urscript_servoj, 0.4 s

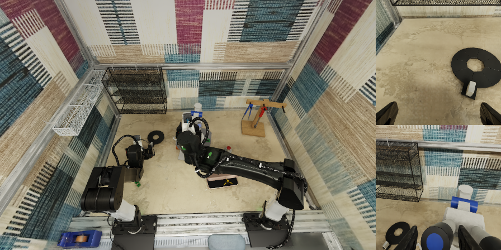R joints 64 98 83 1 58 12, 336 55 340, 98 9 -15, 9 -100 1, 47. L joints 0 89 23 39 -9 1, 383 330 82, 87 16 -46, 13 -99 -9, 93. Camera -112 56 884, 63 -1 -77, -3 -100 -1
servoj([1.1176, 1.7147, 1.4527, 0.0106, 1.0098, 0.2090]) # right
rq_move(126) # right
servoj([-0.0067, 1.5569, 0.4042, 0.6747, -0.1641, 0.0093]) # left
rq_move(0) # left

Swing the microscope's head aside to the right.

servoj([1.0912, 1.5909, 1.3032, 0.0792, 0.9084, 0.1664]) # right
rq_move(130) # right
